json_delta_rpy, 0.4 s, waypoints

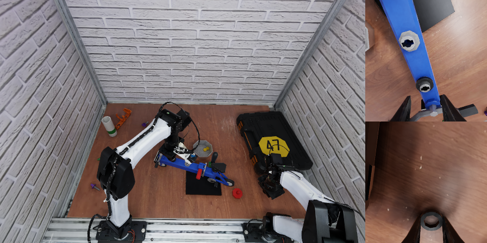R 175 -350 15, 7 -17 -98, -91 -41 1, 27. L 277 101 157, -3 -3 -100, -85 53 1, 39. Camera -115 66 891, 63 -1 -78, 1 -100 2

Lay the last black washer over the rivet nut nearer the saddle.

{"right": {"position": {"x": -0.8, "y": 2.8, "z": 16.3}, "rotation": {"roll": 0.2, "pitch": 0.2, "yaw": 0.6}, "grip": 0.00}, "left": {"position": {"x": 23.6, "y": 4.3, "z": 8.2}, "rotation": {"roll": -2.7, "pitch": -2.2, "yaw": 6.7}}}
